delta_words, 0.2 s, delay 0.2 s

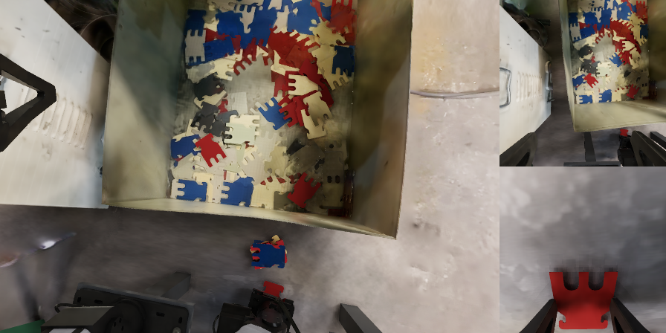R -10 785 -214, 0 100 1, -96 0 27, 53. L -239 212 110, 10 89 44, 99 -3 -16, 92. Camera 803, -8 98 17, 100 8 0

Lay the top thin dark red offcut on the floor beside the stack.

R left 3 down 1 ccw 1 close 5 L right 0
